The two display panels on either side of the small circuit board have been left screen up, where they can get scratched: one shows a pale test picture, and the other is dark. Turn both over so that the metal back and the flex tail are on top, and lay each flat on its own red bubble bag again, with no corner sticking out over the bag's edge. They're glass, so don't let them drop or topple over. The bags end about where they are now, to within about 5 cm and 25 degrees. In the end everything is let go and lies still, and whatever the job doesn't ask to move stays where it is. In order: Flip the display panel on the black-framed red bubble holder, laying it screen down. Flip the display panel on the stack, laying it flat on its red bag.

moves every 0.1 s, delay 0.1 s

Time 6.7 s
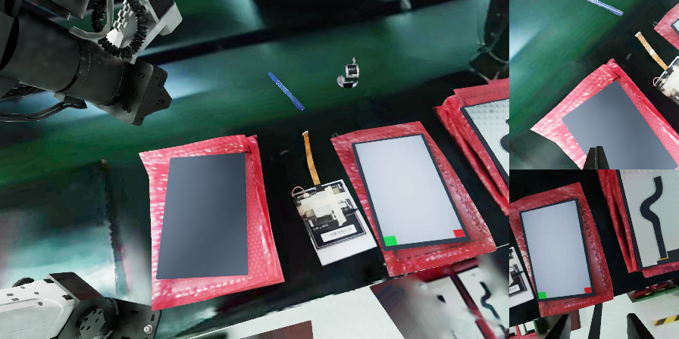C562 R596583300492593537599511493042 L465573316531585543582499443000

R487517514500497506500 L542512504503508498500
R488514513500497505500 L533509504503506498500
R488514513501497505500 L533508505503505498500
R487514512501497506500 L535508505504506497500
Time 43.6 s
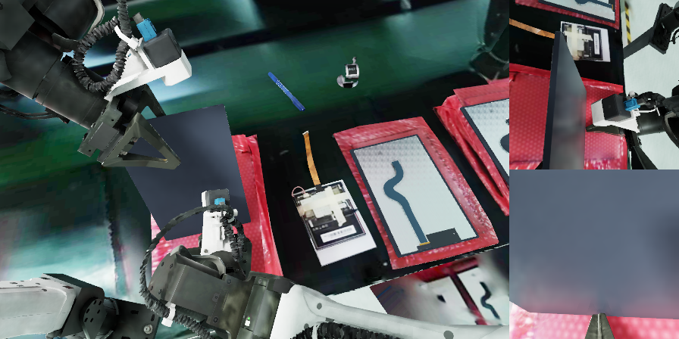C562 R472623287460562568591535523000 L469577299566573485519464409052

R504510498497499496500 L500495509510499501500
R504510498497499496500 L500497508507499500500
R504510499497499496500 L500499507504499500500
R504510499497499496500 L500500506503499500500
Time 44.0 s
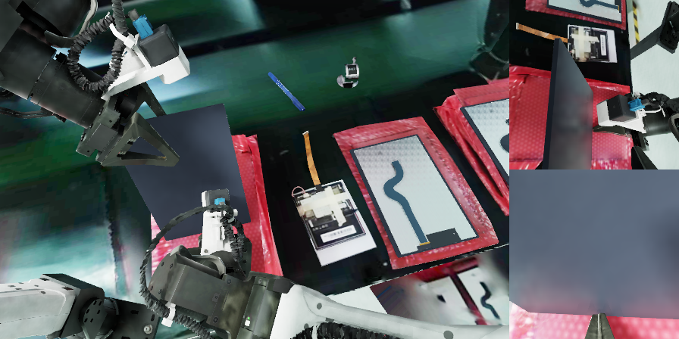C562 R472623287460562568591535523000 L469576300566575490520470407052

R504510499497499496500 L500499505
R504510498497499496500 L500499504
R504510498497499496500 L501499504
R504510498497499496500 L501499504
R504510499497499496500 L501499504
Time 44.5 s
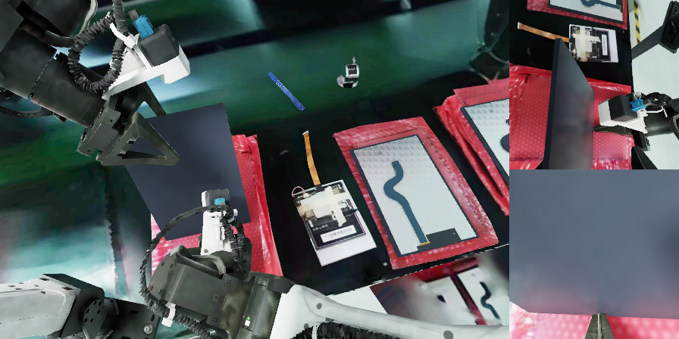C562 R472623287460562568591535523000 L468576300565575491520471407052

R504510499497499496500 L501499503
R504510499497499496500 L501499503
R504510498497499496500 L501499503
R504510498497499496500 L500499502
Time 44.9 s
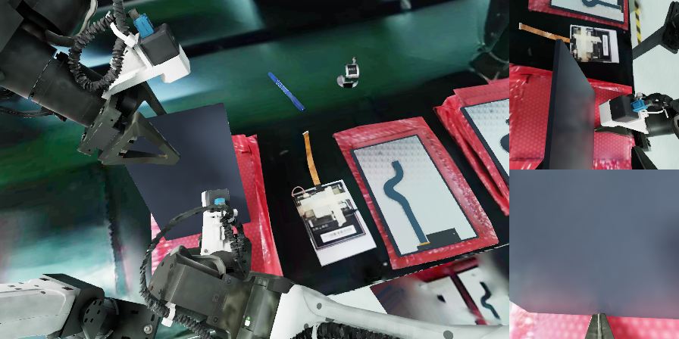C562 R472623287460562568591535523000 L469576300566575491521471406052

R504510498497499496500 L500499502
R505497496497499496500 L500499502501500500460
R505484494497499496500 L500499502501500500460
R517475493497498494500 L500499502501500499467
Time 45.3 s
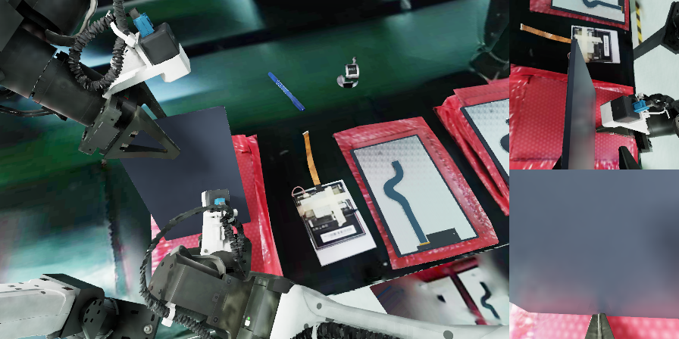C562 R472623287460562568591535522000 L469576301566575492521472406023

R527465492497498494500 L500499502501500499487
R528463493497498495500
R533462498498498497500 L500495503
R538466502498497496500 L500489505
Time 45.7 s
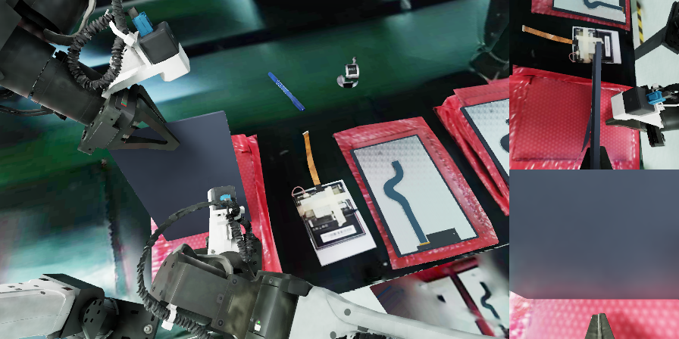C562 R478618284463566565593530522000 L469576301566575493521473406003

R545468505498497495500 L499484507
R546467508499497495500 L501478503505500501498
R545468508499496496500 L502476497510501502498
R545471507499495496500 L502475491514500503498
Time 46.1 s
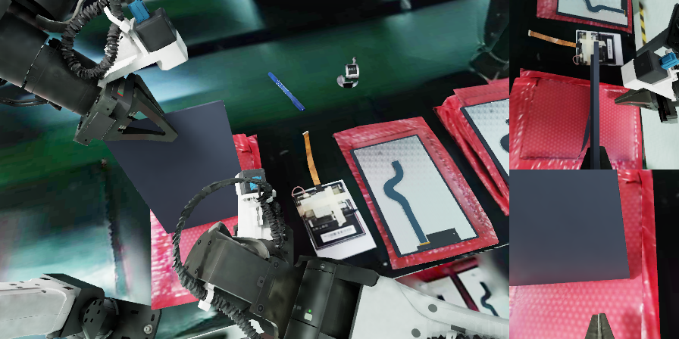C562 R491611286466570563594526522000 L469573303565576495521476405003

R546474507499494495500 L501475490517500503498
R545475507499494495500 L500475494520499502498
R544475507499494495500 L500478501521498502498
R544477507499493495500 L501485508522498502498
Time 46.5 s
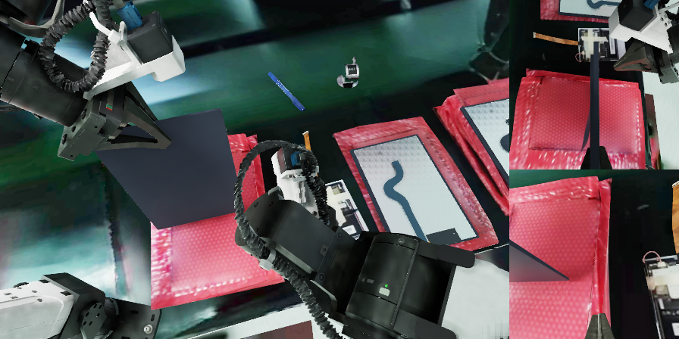C562 R505606290469573562595522522000 L468568297561579503519489403003

R545478507499493496500 L502491513522498502498
R545479506499493496500 L502495515523498502498
R543479506499492496500 L502497517523498502498
R542480505499492496500 L503496519525498502498
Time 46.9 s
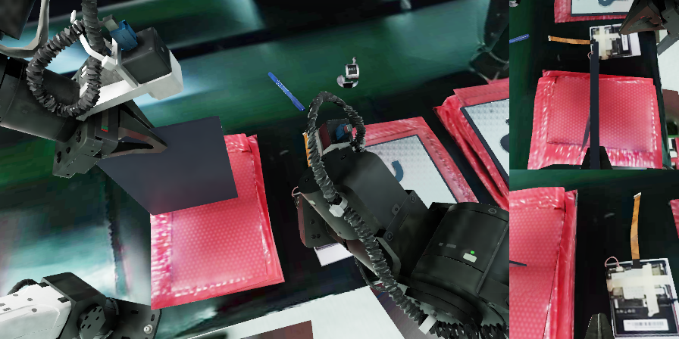C562 R519603295472575560596518522000 L468568295557581515518506402003

R541481505499491496500 L503494521526497501498
R541480504499491496500 L504494521527497500498
R540479504500491496500 L505494521528497500498
R538477505500491497500 L505493521528497500498
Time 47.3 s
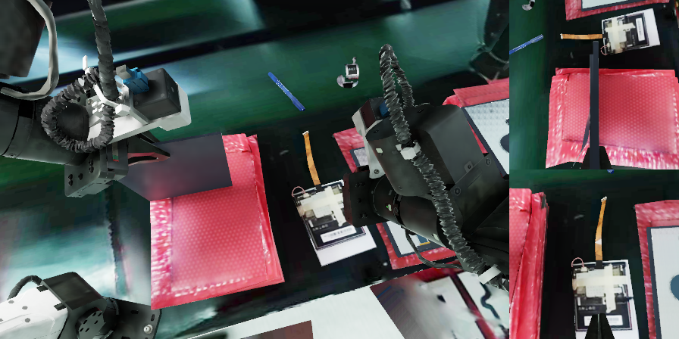C562 R534601299476579556597513523000 L467572295553580527515523404003

R537474507502490498500 L506493520528496499498
R536470509503490498500 L506493521529495499498
R534468509504490499500 L506495522530494499498
R533467509504489499500 L505493526524493498498
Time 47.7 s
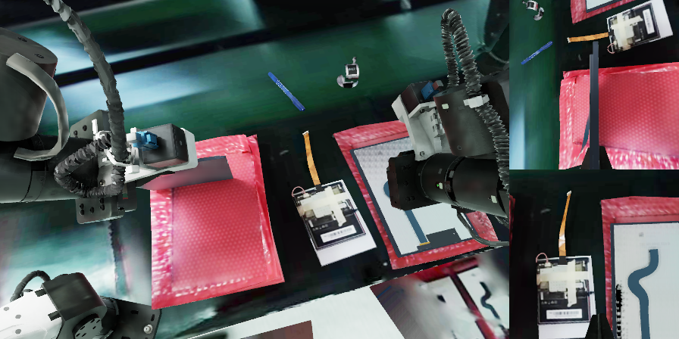C562 R549601303480583552597509523000 L468576291553576538509540409003

R531469509504489498500 L504492529519491498498
R527472508503490498500 L504489529514491497498
R519477505503490499500 L504488525512492496498
R515481504502491499500 L503490522510493497498
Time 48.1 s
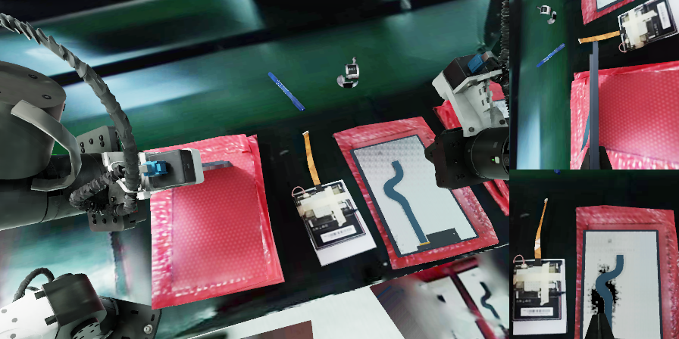C562 R561596307481584551596506526000 L468578293552572547510549414003

R512481503502491499500 L503492521509494497498
R510479504503492499500 L503493520509494497498
R508479503504493499500 L503494519509494497498
R506480502504494500500 L504494517508495497498
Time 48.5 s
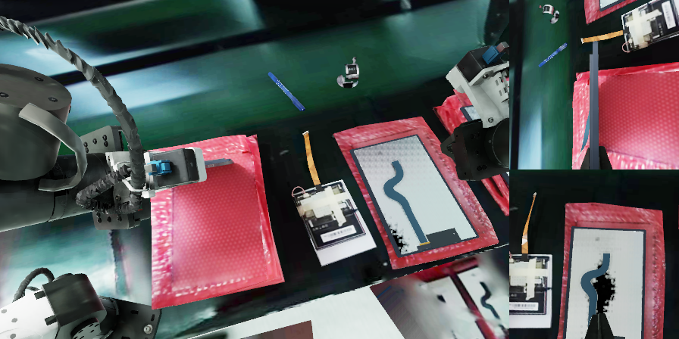C562 R567596309481585549595504529000 L469579294552571548511550414003

R505480502504494500500 L503494518508495498498
R502480501504495501500 L503497518507495498498
R499480500504496501500 L503500517507495498498
R497481500504496502500 L503502516507495498498
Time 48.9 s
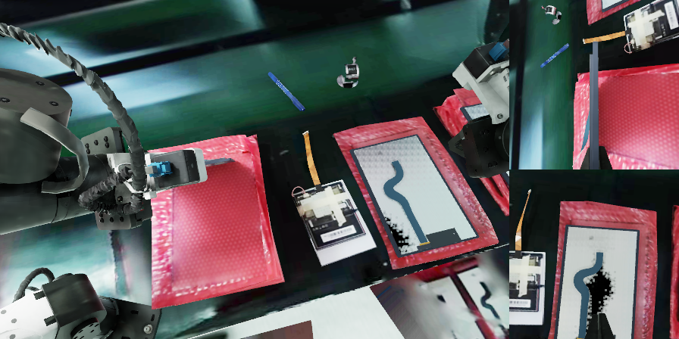C562 R569595309482586548595503532000 L469580294553569549512551415003

R497481500505497502500 L503500515506495499498
R497481500505497502500 L503497516506495499498
R497481500505497502500 L503497517506495499498
R497481500505497502500 L503497517506495499498
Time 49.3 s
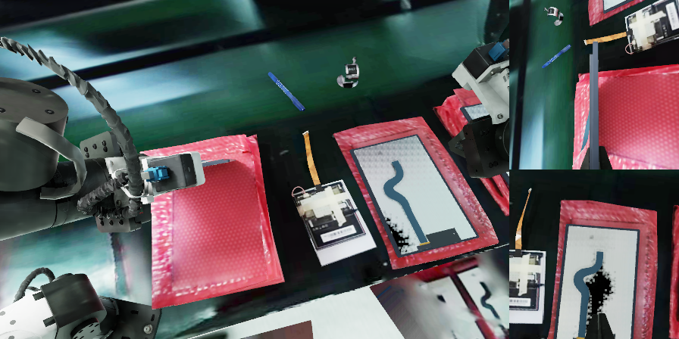C562 R569595309482586547595502532000 L468580294553568550512552416003

R497481500505497502500 L503497517506495499498
R497481500505497502500 L503497516506495499498
R497481500505497502500 L503497516506495499498
R498482500505498502500 L503497517506495499498
R499486500504499502500 L503497516506495499498
R499490499503499501500 L503497516506495499498
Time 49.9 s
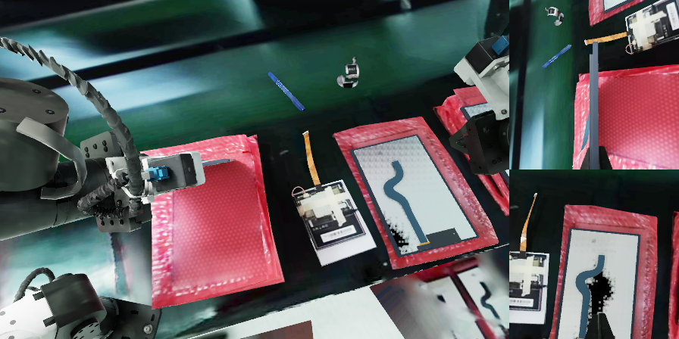C562 R569593310480585549594503534000 L468580294553568550512552416003

R499493498 L502497516506495499498
R500493499 L502497516506495499498
R500493499 L503497516506495499498
R500493499 L503497516505495499498
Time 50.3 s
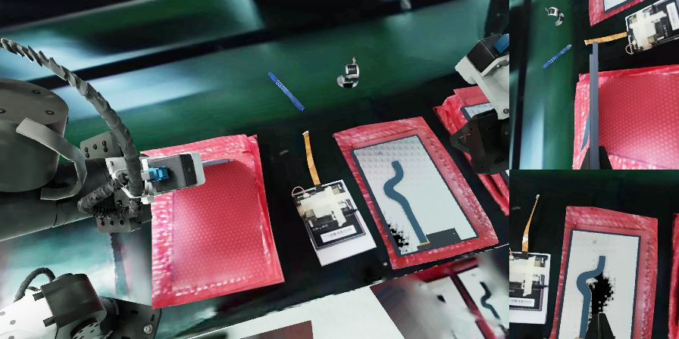C562 R568592310479585549594503535000 L468580294553568550512553416003

R500493499 L503497516506495499498
R500493499 L503497516506495499498
R500493499 L503497516505495499498
R500495500 L503497516505495499498
R500497500 L503497516505495499498
L503497516505495499498
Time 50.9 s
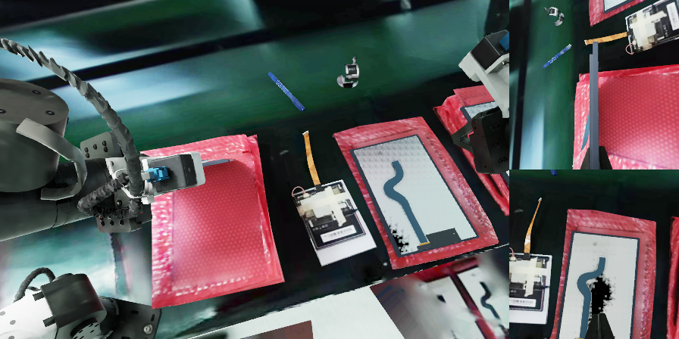C562 R568591310479584550594503535000 L468580294553568550512553416003

L503497516505495499498
R500500500500500500540 L501502503508498500540
R500500500500500500540 L500506490511501501540
R500500500500500500540 L501511485516500503526
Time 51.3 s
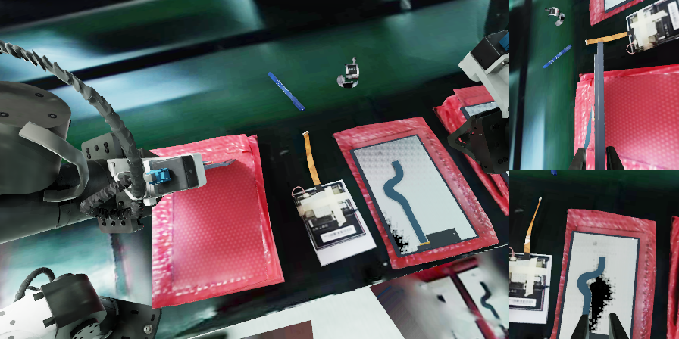C562 R568591309479584550594503535027 L469582292554568550510554416028

R500499500500500500521 L500507490520496503500
R500500500500500500512 L501509493523491502500
R500500501 L501510495525487500500
R500500501 L500505501522485497500
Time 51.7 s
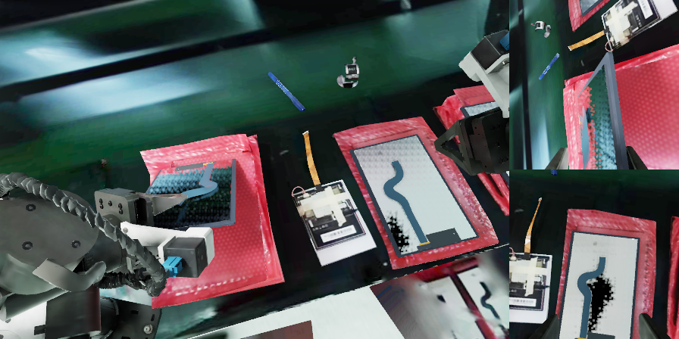C562 R568591309479584550594503535059 L470590281554565553495565425042

L500506507520482494500
L501512510518481493500
L502513509516484494500
L505516507512488492500
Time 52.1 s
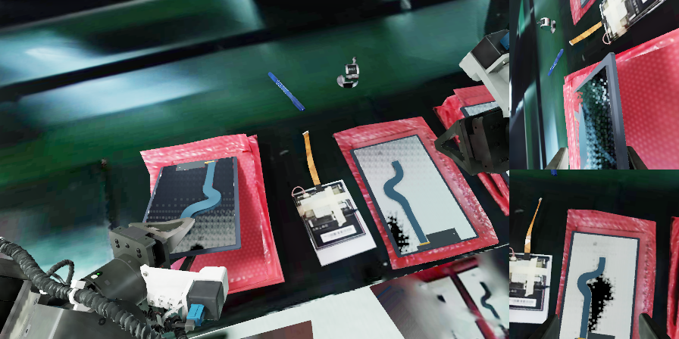C562 R568590309479584550594503535059 L471599277549559565495576435042

L508516508509489489500
L509516507507491489500
L511518504504493490500
L512516503502494489500
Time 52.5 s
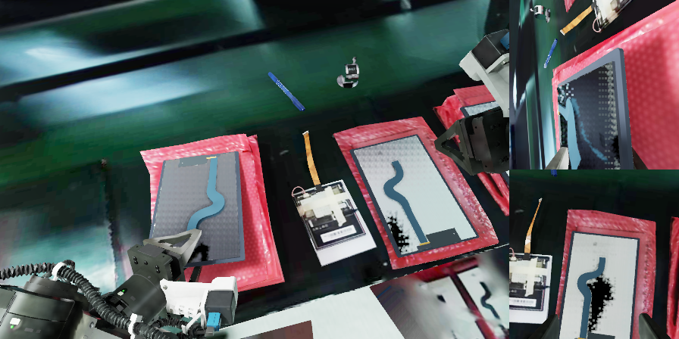C562 R568590309479584550594503535059 L470610277545556570497579439042

L511513503502495489500
L511508500497495488500
L512503497493496488500
L512500494489496488500
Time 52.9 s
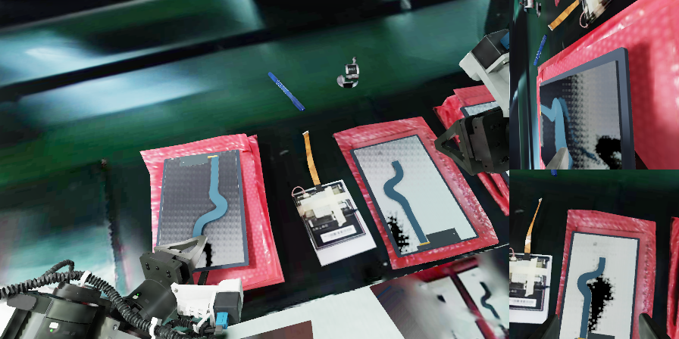C562 R568590309479584550594503535059 L471617277544556570500578437042

L511502491485497490500
L511502488484498491500
L511502485483499491500
L512502483484500493500
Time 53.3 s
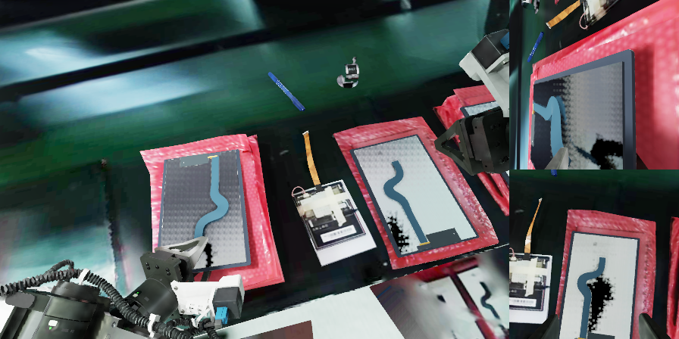C562 R568590309479584550594503535059 L471618276545558568507574433042

L512501482484501494500
L511500481484501495500
L510498480485502496500
L509497481486502497500
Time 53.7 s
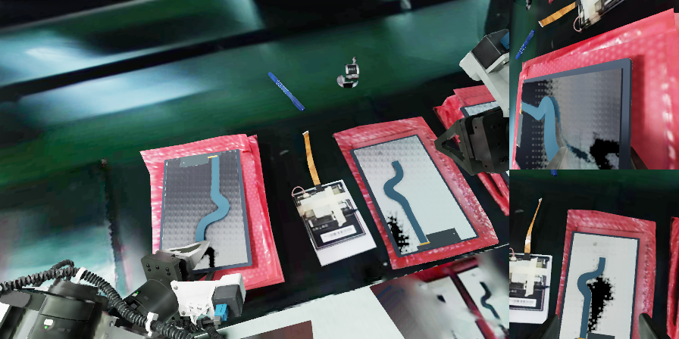C562 R568590309479584550594503535059 L472618274547562563511566426042

L508497485489502498500
L506497490492501498500
L505497493495500499500
L504496495496500499500
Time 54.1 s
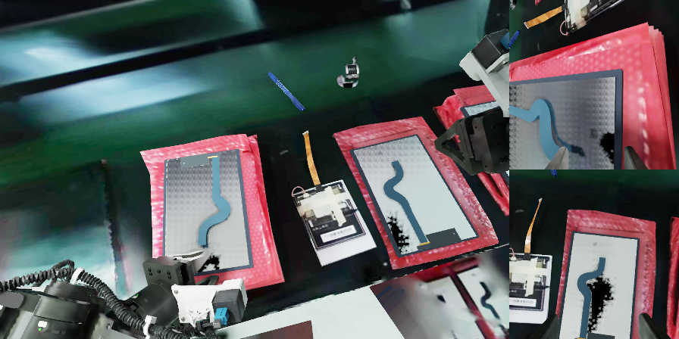C562 R568590309479584550594503535059 L473619271548566557511560421042

L504496495497500499500
L504496495
L504496496
L504496496
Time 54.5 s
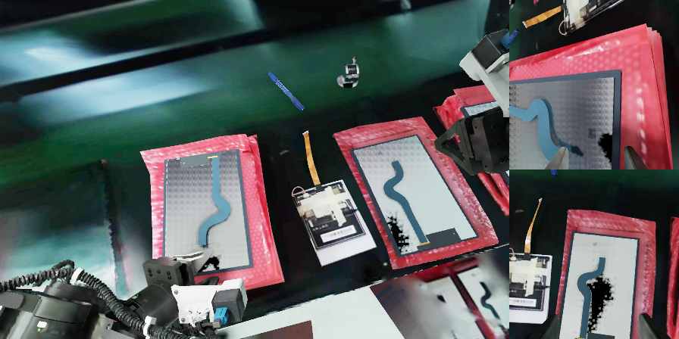C562 R568590309479584550594503535059 L473619271549567557512559420042

L504496497
L504496497
L504496497
L504496497
L504496497
L504496497
L503496499
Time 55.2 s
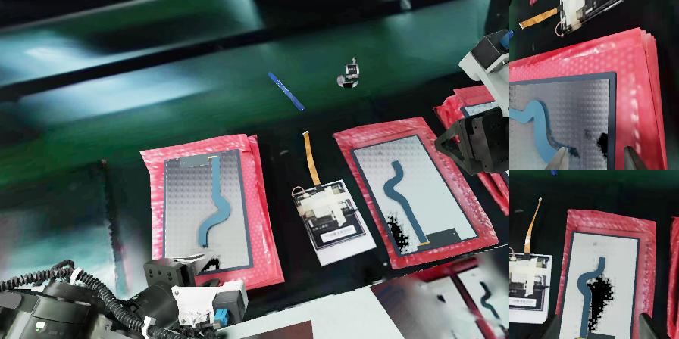C562 R568590310479584550594503535059 L474619270549568554511557419042

L502496501
L501496502
L501496503
L501496503
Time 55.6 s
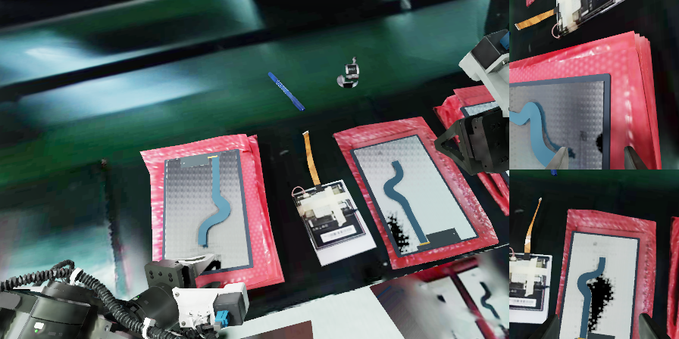C562 R568590310479584550594503535059 L474619269550569553511556418042

L501495503
L501495503
L501496503
L501496503
L501496503
L501496503
L500480501496498499519
L500463500490498499519
L495446507484497499510
L486440515482497501500
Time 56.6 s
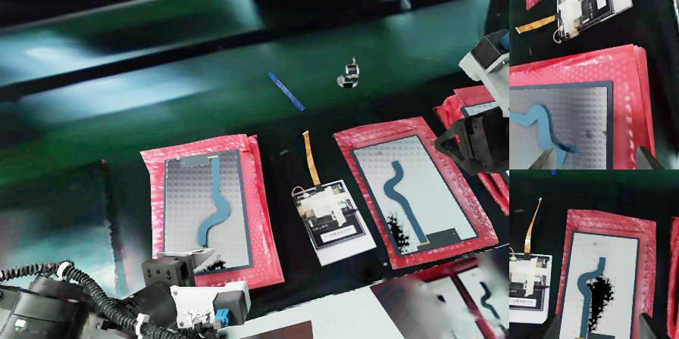C562 R568590310479584550594503535059 L476611268550571549513550414060

L478452518482500504500
L476467514481505507500
L482489503486509508500
L491500494491511506500
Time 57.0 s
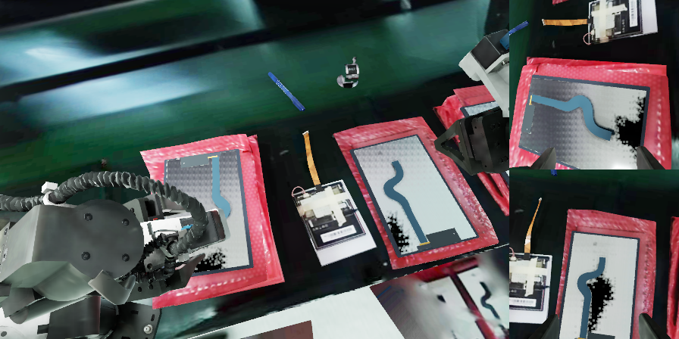C562 R568590310479584550594503535059 L471593278547578541525533409060

L499506487496512504500
L500504492498508502500
L500502497500504501500
L501501498501503501500
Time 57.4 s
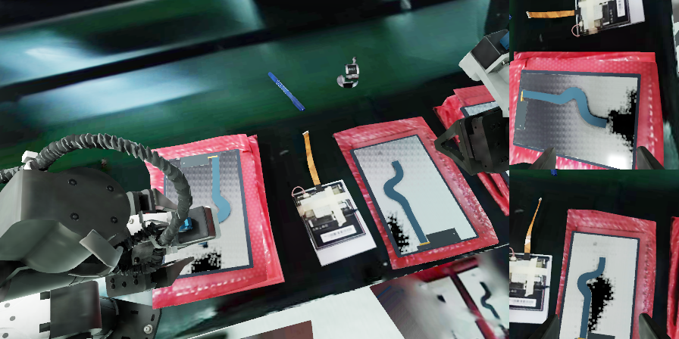C562 R568590310479584550594503535059 L469593276547582533518528406060

hold
hold
hold
hold
